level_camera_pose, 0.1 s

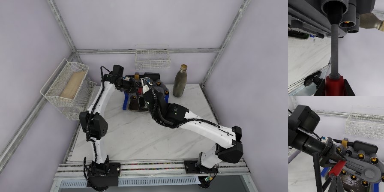R -3 464 424, -32 23 92, 94 -2 33, 0. L -25 575 542, 83 53 20, 44 -83 35, 24. Camera 881, 0 77 64, 100 0 0
R499616356468523592594498533000 L494644386583553520544417535024

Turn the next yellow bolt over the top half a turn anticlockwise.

R491618362465522591593498537000 L493644388582553522545417533000
